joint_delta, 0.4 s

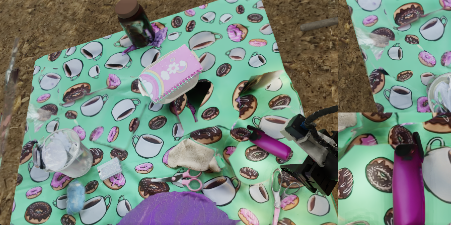R joints 20 87 24 17 -34 -25, 270 -202 48, 35 73 -59, 88 -48 -6, 61. L joints 13 77 97 -83 6 12, 278 449 310, 47 1 -88, -1 -100 -1, 93. Camera -1 -204 724, 45 35 -82, 17 -94 -30

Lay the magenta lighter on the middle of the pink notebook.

R553632543653550550495
